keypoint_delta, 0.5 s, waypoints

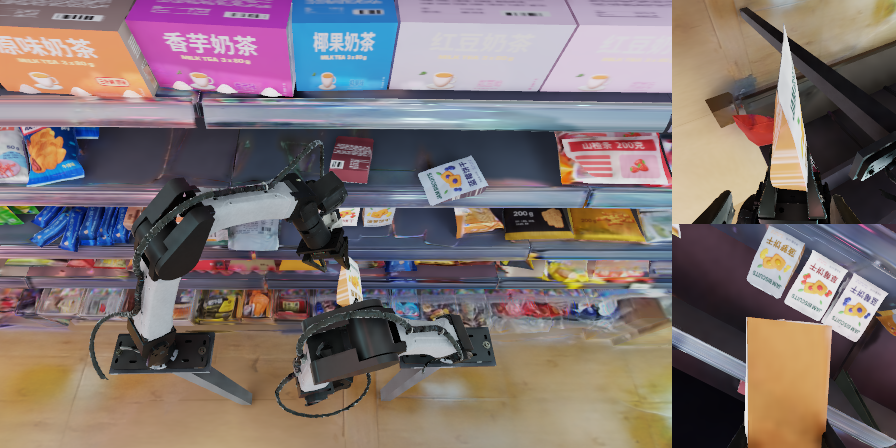R 48 895 289, 15 27 95, -88 48 1, 34. L 14 830 358, 41 84 -35, 88 -47 -9, 58. Camera 1111, 2 87 49, 100 -2 0

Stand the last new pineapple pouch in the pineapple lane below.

R500500500491505500510495500 L521545481503504511492503504
